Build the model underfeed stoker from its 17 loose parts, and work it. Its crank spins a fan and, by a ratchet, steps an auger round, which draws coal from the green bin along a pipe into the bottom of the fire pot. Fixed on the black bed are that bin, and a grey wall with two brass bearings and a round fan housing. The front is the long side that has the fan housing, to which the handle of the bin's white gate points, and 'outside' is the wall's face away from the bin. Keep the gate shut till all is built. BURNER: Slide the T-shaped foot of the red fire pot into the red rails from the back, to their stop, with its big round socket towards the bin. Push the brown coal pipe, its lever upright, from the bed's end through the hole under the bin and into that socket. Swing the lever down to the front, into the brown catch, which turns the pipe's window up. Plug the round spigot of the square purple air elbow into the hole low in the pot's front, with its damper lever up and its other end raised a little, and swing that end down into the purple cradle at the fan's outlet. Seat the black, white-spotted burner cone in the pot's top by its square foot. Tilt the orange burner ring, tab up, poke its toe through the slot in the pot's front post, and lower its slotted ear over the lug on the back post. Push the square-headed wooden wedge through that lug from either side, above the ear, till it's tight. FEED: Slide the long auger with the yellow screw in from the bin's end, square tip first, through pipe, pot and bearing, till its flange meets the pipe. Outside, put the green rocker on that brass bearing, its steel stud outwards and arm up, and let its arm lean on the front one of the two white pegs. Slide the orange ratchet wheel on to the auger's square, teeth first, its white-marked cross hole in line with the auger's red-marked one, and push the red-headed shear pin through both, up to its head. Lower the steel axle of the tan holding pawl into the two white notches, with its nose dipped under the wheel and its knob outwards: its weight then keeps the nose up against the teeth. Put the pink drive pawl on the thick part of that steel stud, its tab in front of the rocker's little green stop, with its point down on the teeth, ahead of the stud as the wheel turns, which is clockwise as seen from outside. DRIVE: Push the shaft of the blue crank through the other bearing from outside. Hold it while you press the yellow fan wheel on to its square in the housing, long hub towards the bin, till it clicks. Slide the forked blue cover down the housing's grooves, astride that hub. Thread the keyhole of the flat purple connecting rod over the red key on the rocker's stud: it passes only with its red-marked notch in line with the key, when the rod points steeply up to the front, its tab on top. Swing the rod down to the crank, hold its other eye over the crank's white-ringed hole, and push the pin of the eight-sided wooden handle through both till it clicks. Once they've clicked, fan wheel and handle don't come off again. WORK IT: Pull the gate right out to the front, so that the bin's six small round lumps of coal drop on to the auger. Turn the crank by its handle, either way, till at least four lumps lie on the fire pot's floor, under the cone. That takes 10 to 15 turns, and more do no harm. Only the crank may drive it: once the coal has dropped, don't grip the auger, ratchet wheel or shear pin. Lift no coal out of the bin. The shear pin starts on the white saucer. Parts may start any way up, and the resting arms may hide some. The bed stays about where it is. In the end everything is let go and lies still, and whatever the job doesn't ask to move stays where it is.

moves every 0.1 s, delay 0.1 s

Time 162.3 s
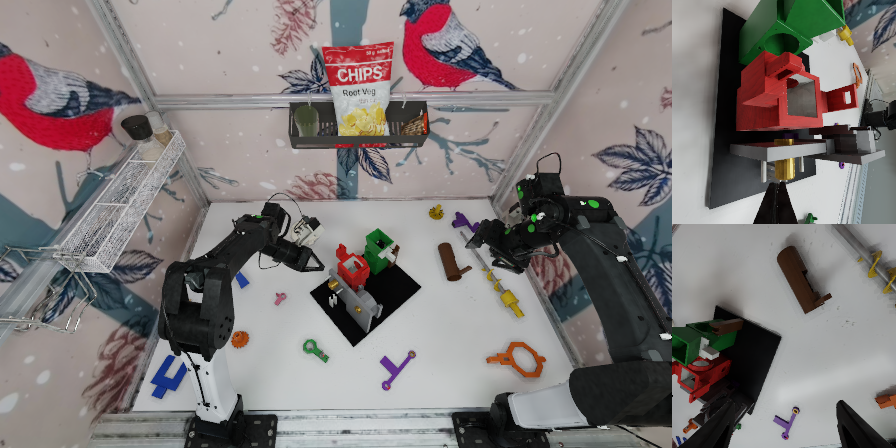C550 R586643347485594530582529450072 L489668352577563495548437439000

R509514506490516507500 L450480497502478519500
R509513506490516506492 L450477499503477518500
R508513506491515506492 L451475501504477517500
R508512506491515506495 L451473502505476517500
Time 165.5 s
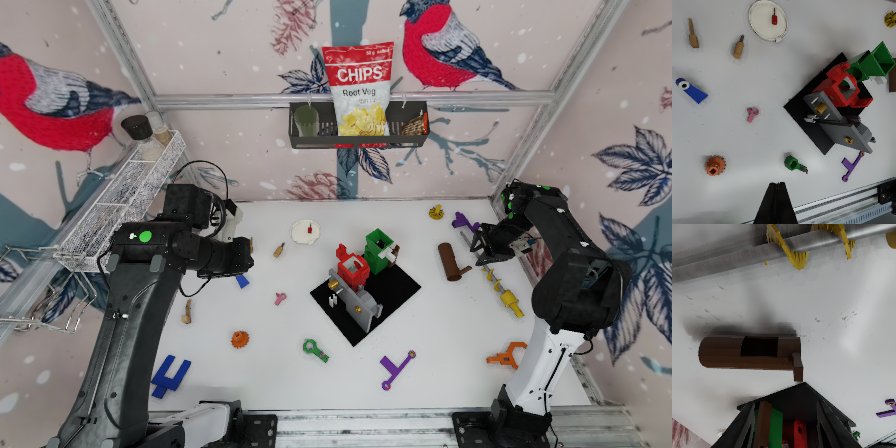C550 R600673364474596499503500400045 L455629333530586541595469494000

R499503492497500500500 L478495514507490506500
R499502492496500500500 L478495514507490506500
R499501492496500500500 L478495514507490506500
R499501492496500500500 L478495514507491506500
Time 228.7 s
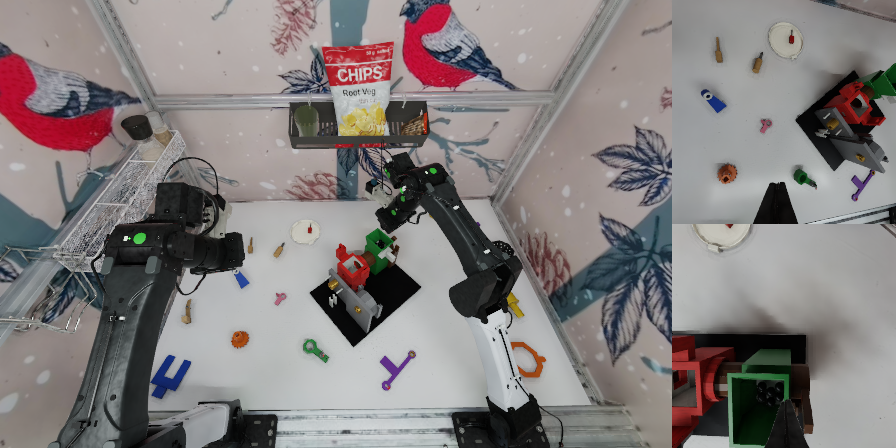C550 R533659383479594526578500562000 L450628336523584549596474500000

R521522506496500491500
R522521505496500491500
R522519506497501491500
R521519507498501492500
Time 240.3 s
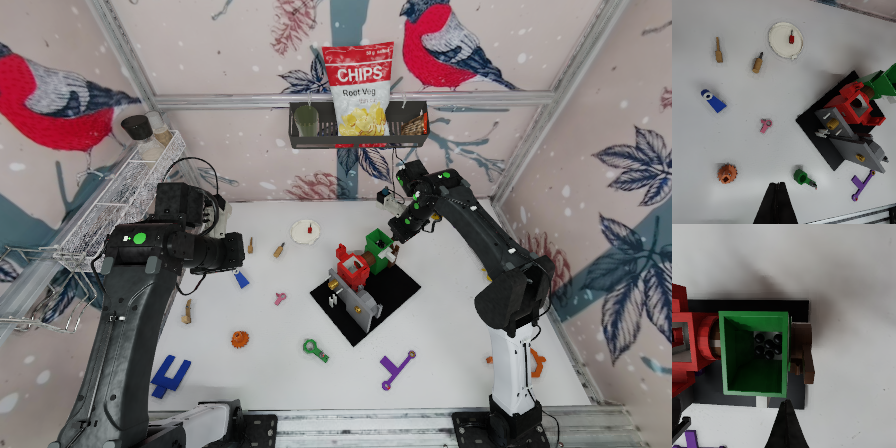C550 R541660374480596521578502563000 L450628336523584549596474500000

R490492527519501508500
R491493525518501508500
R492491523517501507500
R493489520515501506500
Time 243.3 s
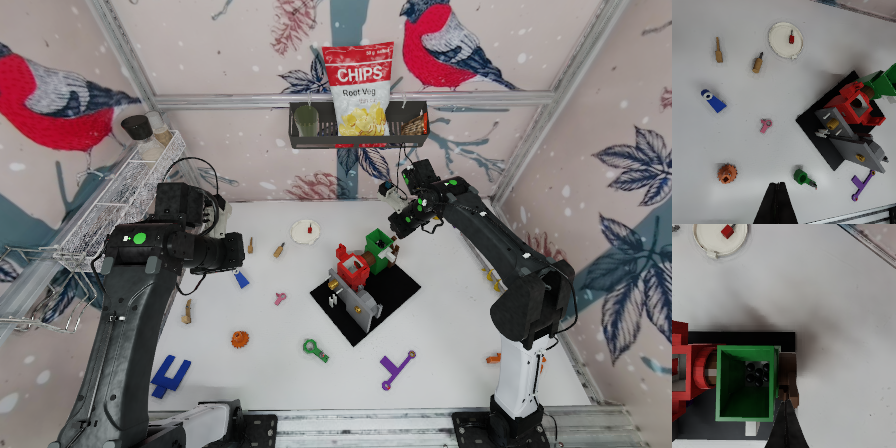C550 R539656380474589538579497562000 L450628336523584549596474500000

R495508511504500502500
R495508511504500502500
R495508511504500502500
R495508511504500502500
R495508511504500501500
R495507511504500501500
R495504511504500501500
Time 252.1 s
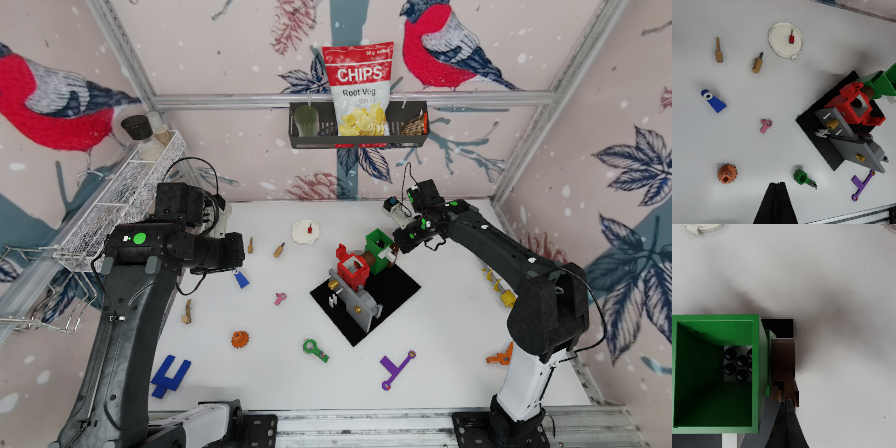C550 R544667377474588540579496561000 L450628336523584549596474500000

R505504495
R505504496
R504502497
R503502497
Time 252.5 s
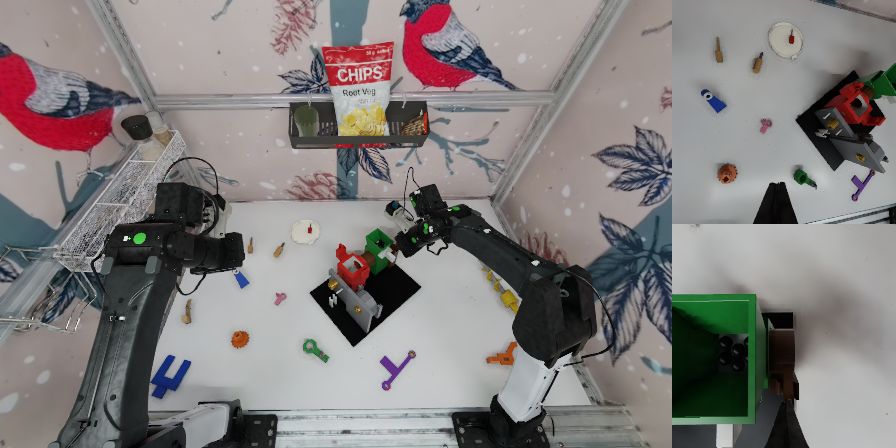C550 R545670375475588540579495561000 L450628336523584549596474500000

R503502497
R503502497
R502500498
hold
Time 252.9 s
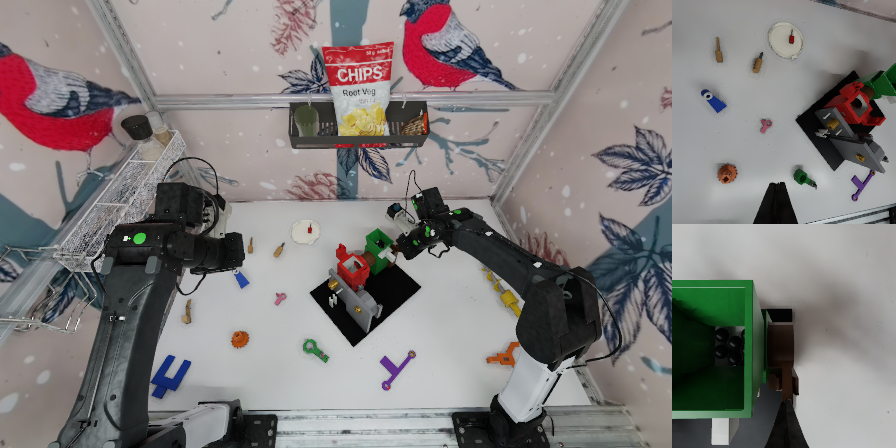C550 R546670374475588541579495561000 L450628336523584549596474500000

hold
hold
hold
hold
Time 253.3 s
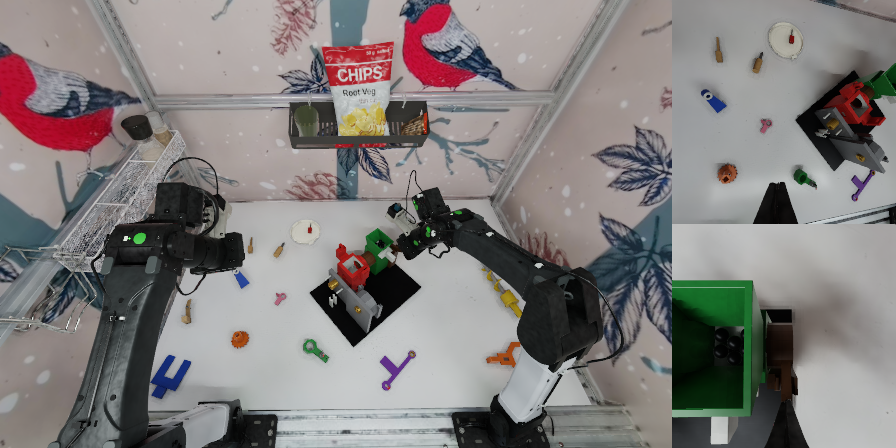C550 R546670374474587541579495561000 L450628336523584549596474500000

hold
hold
hold
hold
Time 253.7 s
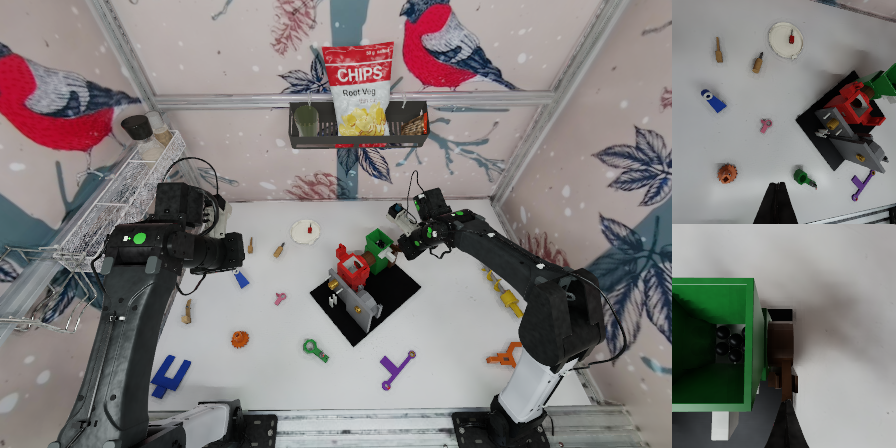C550 R546670374473587541579495561000 L450628336523584549596474500000

R500494501
R500487503
R511482501500502501514
R521477500500503502507
R534483502501506503508
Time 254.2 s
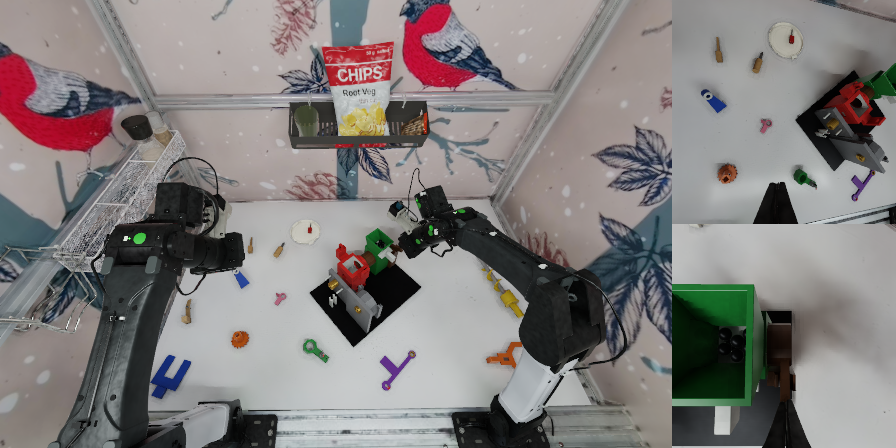C550 R548668375473587542579496561005 L450628336523584549596474500000

R540489504502507503500
R539496505502506503500
R538504507501506502507
R537506511502505503507
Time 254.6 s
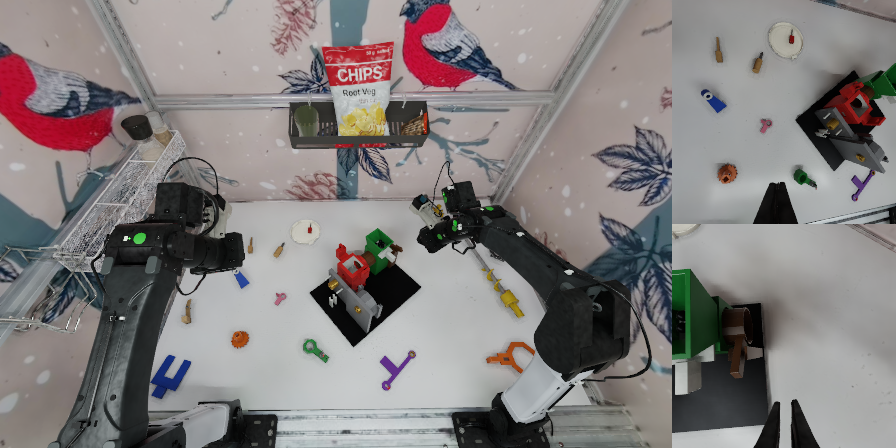C550 R562664376474585546585497553010 L450628336523584549596474500000

R537506514503506503500
R525503511503503502500
R523506512503503502506
R525511513502503502506
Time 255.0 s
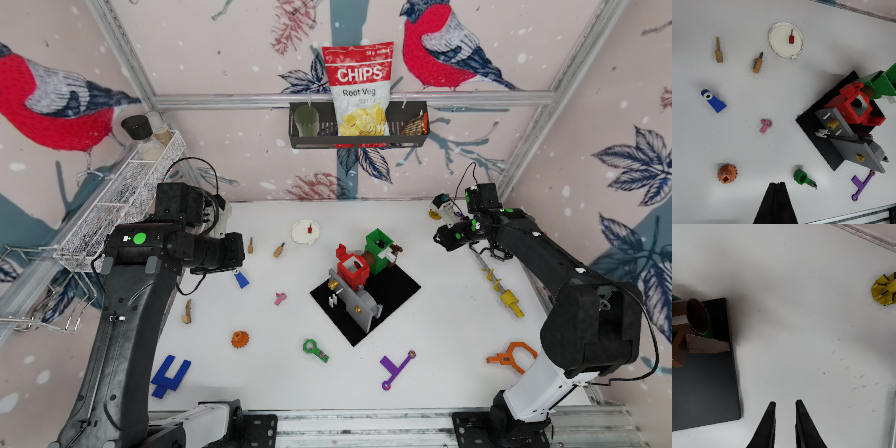C550 R574666379476584549589498546016 L450628336523584549596474500000

R531517514501504503500
R529517513500504502500
R529519515500504502507
R528521517500503502507
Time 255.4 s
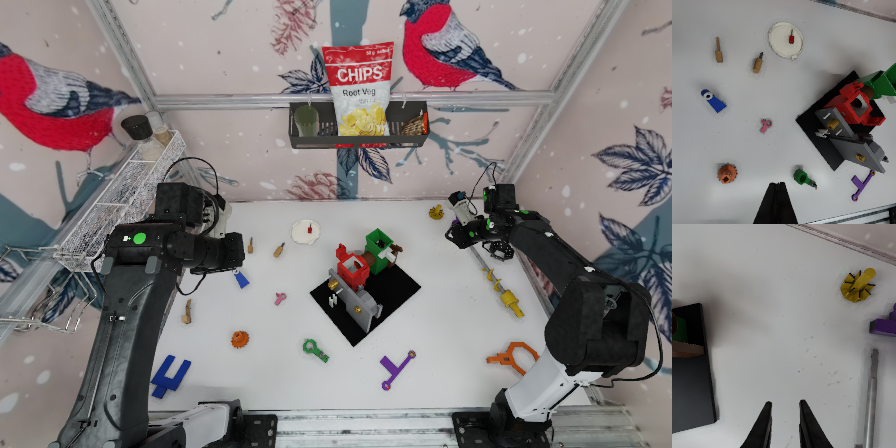C550 R585666382478581554591498541021 L450628336523584549596474500000

R533521519501504502505
R528518517501503502500
R529514518502503502507
R530511520504502502506
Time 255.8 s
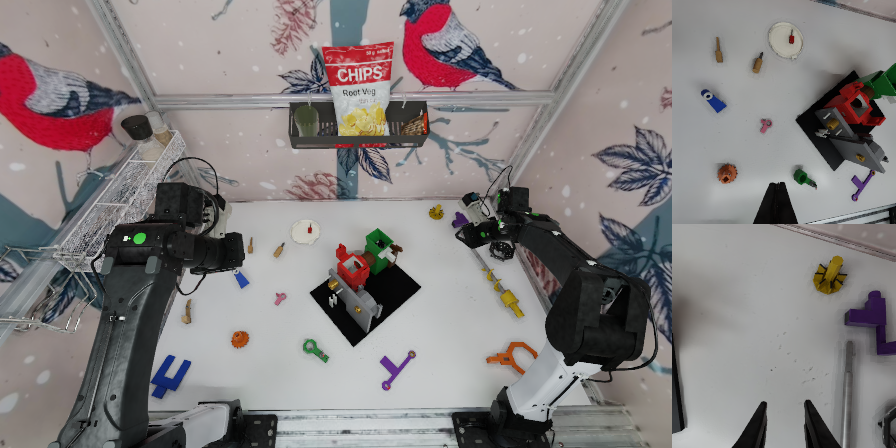C550 R596670385480580556594499535028 L450628336523584549596474500000

R537510523505503502500
R530507520504503501500
R529507521504502501507
R530508521504502501507
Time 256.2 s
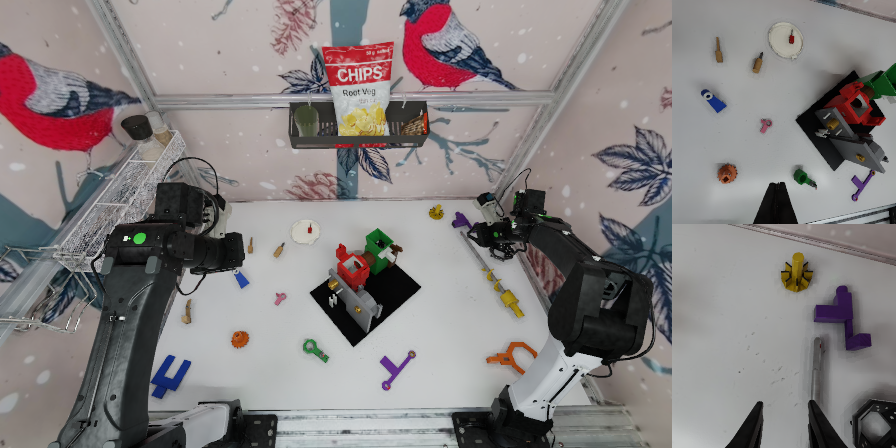C550 R607672388482578560595499530034 L450628336523584549596474500000

R536512524505502501505
R529513518503502501500
R527517520503501501506
R525518525504500501506
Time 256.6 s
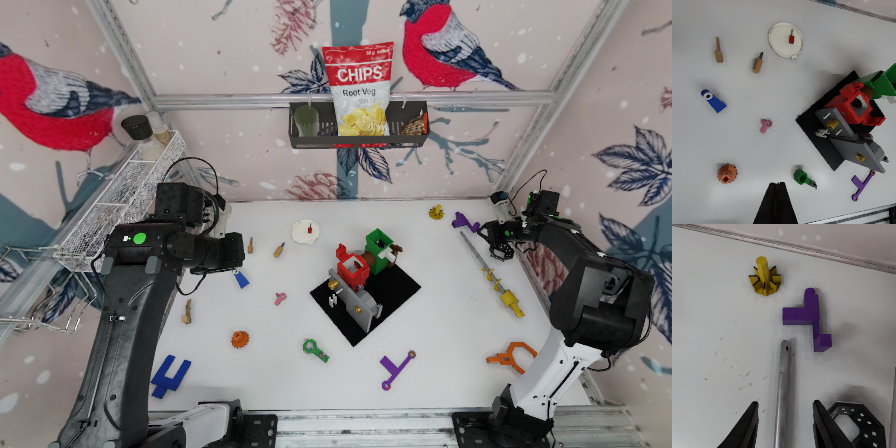C550 R618674392484576564596499526040 L450628336523584549596474500000

R527519529505499501500
R523526530504499501500
R516528528503498501500
R507526527503497501500
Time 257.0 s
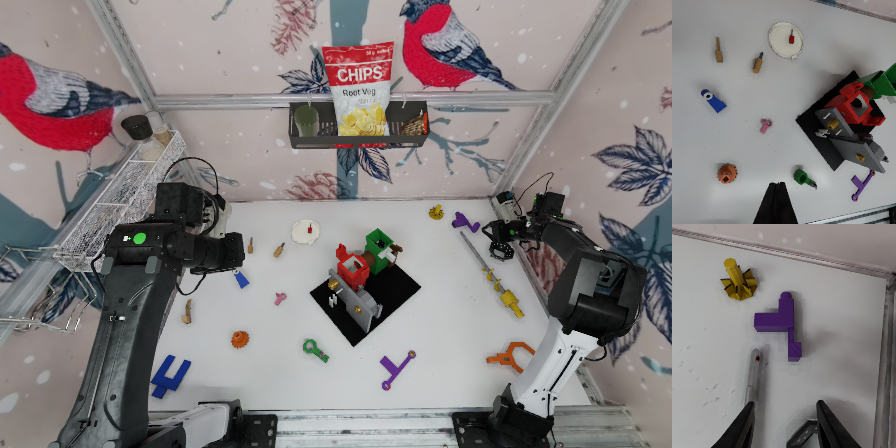C550 R625679399484573566597498526044 L450628336523584549596474500000

R498522523502498501500
R494518520
R493514517500500501500
R495511514
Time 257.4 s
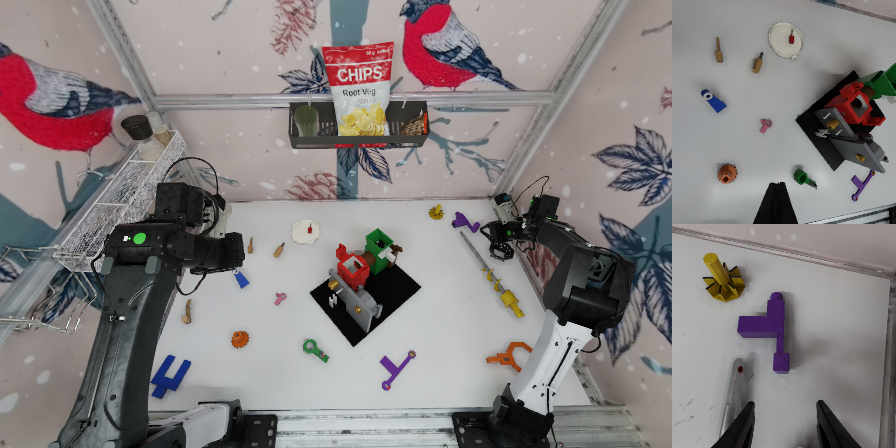C550 R627684403483572568596497527044 L450628336523584549596474500000

R494511511
R497503505500500500500
R499494501500500499500
R498495501
R498496501
R498496501
R498496501
R498496501
R498496501
R498496501
R498496501
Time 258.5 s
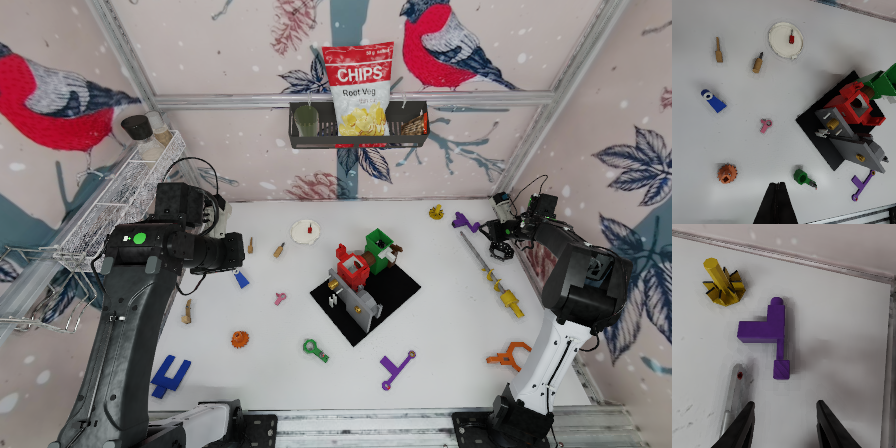C550 R626684404483572568596498527044 L450628336523584549596474500000

R499495502
R499496502
R500496503
R500496503
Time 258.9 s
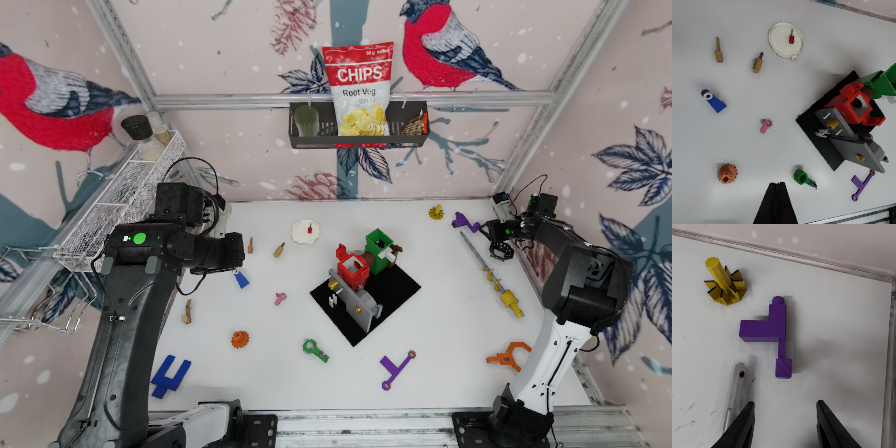C550 R626684403483572567596498527044 L450628336523584549596474500000

R500497503
R499502510502501499500
R497508517
R495514522
R495520524
R497527518500502501500
R498534514498503502500
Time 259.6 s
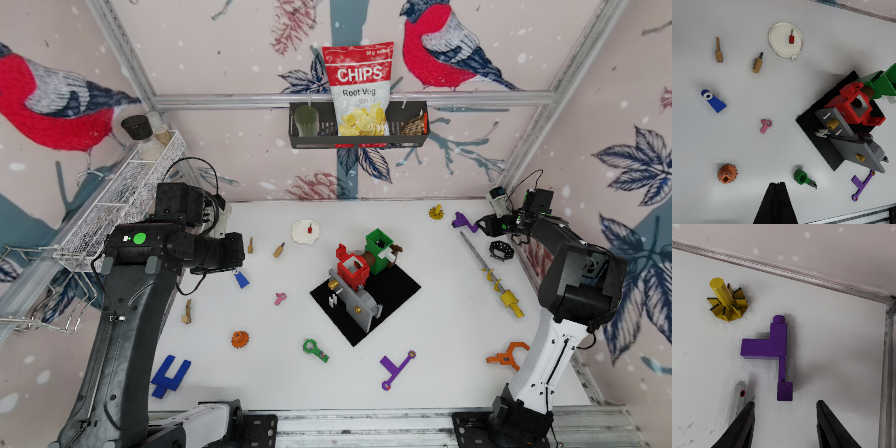C550 R624681408484569570596494528044 L450628336523584549596474500000

R499532512498503501500
R500527512
R500524511
R500522510
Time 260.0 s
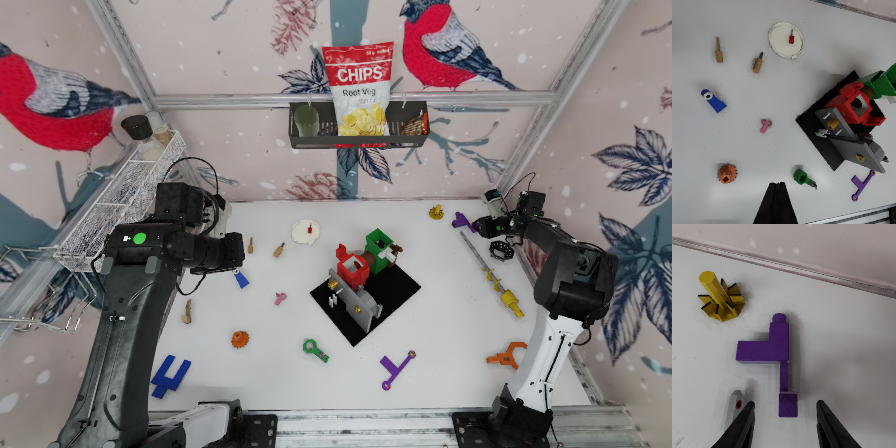C550 R623686410485570570596495526044 L450628336523584549596474500000

R501520509
R501520507
R501516502
R502512497498500501500
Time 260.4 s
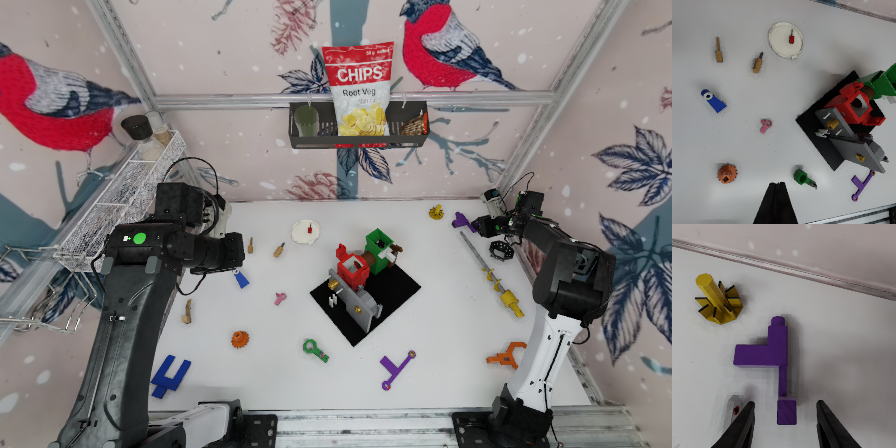C550 R623686411485570570596494526044 L450628336523584549596474500000

R502512497
R502513497497500501500
R501513498497500501500
R501513498
R501512499
R502511499
R502511499
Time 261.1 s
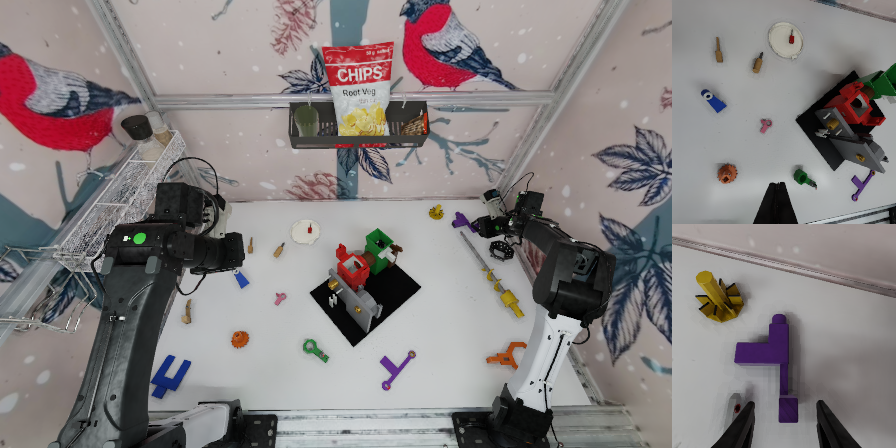C550 R623686411485570569596495526044 L450628336523584549596474500000

R502511499
R502511500
R502511500
R502511499
R502511500
R502511500
R502511500
R502515501499501502500
R503519502
R502522502
R501522502
R500522502498500502500
R500523500497500502500
R500518499497500502500
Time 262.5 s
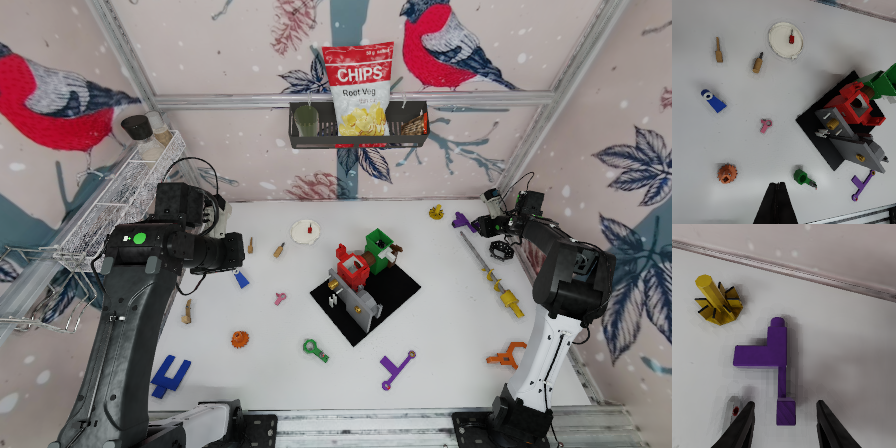C550 R623686411485570570596494526044 L450628336523584549596474500000

R500512497497500501500
R500512497497500502500
R500512497497500502500
R500511498
R500511499
R500510499
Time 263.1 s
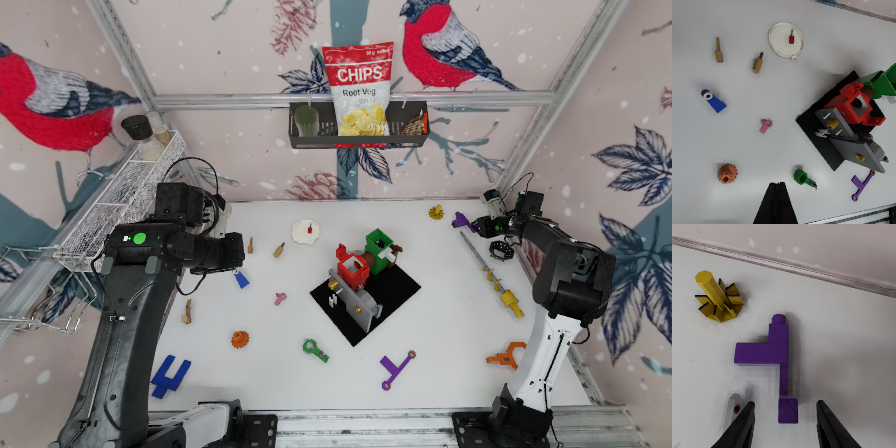C550 R623686411485570569596495526044 L450628336523584549596474500000

R500510500
R500510500
R500510500
R500510500
R500510500
R500510500
R500510500
R500510500
R500509500
R500509500
R500507500
R500503500
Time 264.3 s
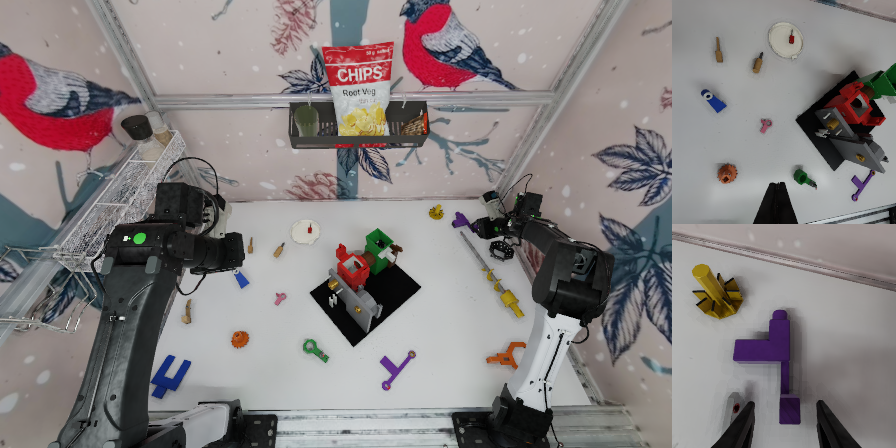C550 R623688410484571568596496526044 L450628336523584549596474500000

R500503501
R500503501
R500502500
R500503501
R500502501
R500503501
R500502501
R500502501
R500503500
R500502501
R500503500
R500503500
R500502501
R500502501
R501504502
R501506504501501501500
R501506504
R501505503
R500502501
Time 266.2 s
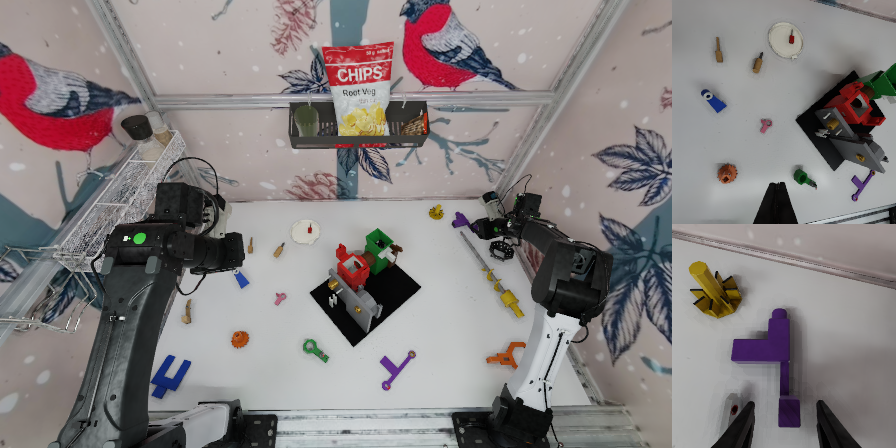C550 R623689411484571568596496526044 L450628336523584549596474500000

R500499499500500500500
hold
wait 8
R500500499500500500460
R500500499500500500460
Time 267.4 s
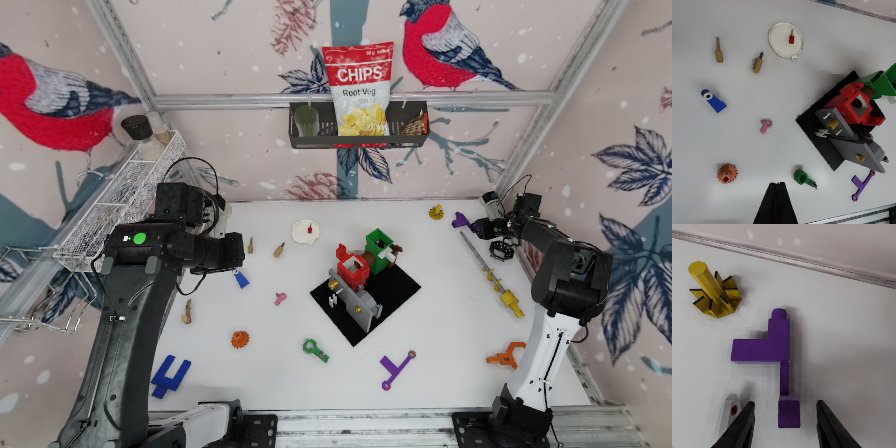C550 R623689411484571568596496526035 L450628336523584549596474500000

R499500499500500500474
R499500499500500500487
R500500499500500500487
R500500499500500500487
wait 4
R500489502502500500490
R501478504504500499490
R499472495503500499490
R497467486501500500490
